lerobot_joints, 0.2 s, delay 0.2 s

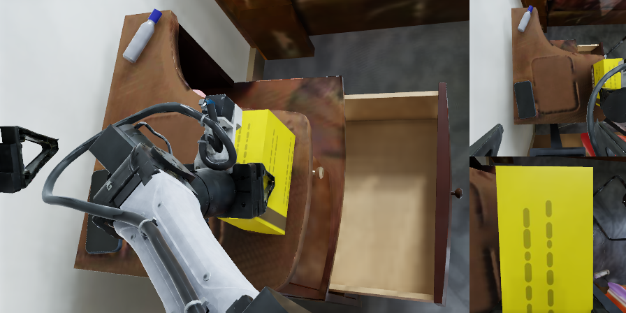R joints 53 115 91 -59 21 51, 295 64 579, 36 -12 -93, -1 -99 12, 50. L joints 12 78 98 -84 7 12, 278 262 796, 47 -2 -88, -4 -100 1, 92. Camera 148 -200 1196, 26 41 -87, 12 -91 -39
{"right_j1.pos": 52.6, "right_j2.pos": 114.8, "right_j3.pos": 91.1, "right_j4.pos": -59.3, "right_j5.pos": 21.3, "right_j6.pos": 50.8, "right_grip.pos": 54, "left_j1.pos": 11.6, "left_j2.pos": 77.8, "left_j3.pos": 98.1, "left_j4.pos": -83.9, "left_j5.pos": 7.2, "left_j6.pos": 12.1, "left_grip.pos": 100}

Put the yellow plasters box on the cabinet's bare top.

{"right_j1.pos": 54.2, "right_j2.pos": 115.9, "right_j3.pos": 94.7, "right_j4.pos": -60.1, "right_j5.pos": 17.3, "right_j6.pos": 52.3, "right_grip.pos": 49, "left_j1.pos": 11.6, "left_j2.pos": 77.8, "left_j3.pos": 98.1, "left_j4.pos": -83.9, "left_j5.pos": 7.2, "left_j6.pos": 12.1, "left_grip.pos": 100}
